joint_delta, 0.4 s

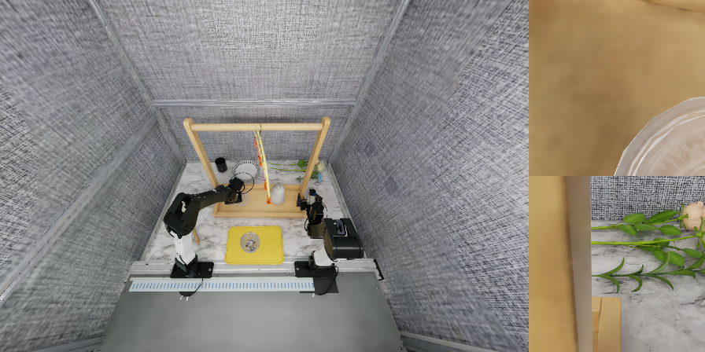R joints -1 87 12 64 0 -2, 367 -308 113, 98 -1 -19, 0 -100 4, 92. L joints -29 111 71 -30 -16 -36, 391 137 27, 42 7 -91, 17 -99 0, 33. Camera -125 -58 892, 63 0 -77, -1 -100 -1

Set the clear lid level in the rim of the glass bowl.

L499498497501498500467
